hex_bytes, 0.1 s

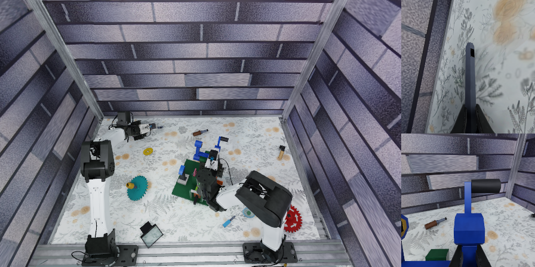R 71 730 472, 31 3 95, 95 1 -31, 14. L -307 863 729, 42 66 62, 21 60 -77, 12. Camera 903, 0 78 63, 100 0 0

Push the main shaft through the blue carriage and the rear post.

800800800800800800FFF8017F97FF800800800FFF
